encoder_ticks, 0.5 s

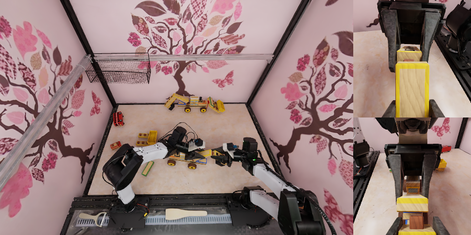R joints 0 61 19 4 -75 -38, 208 -144 168, 21 97 -16, 98 -20 4, 31. L joints -44 99 55 10 51 28, 214 -87 154, -17 -91 -36, -98 19 0, 31. Camera -123 63 887, 63 -1 -77, -2 -100 0
2049,2738,2267,2098,1193,1612,31,1550,3175,2672,2162,2631,2364,31

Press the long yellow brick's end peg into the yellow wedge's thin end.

2052,2737,2259,2082,1203,1617,18,1550,3175,2676,2154,2636,2361,18
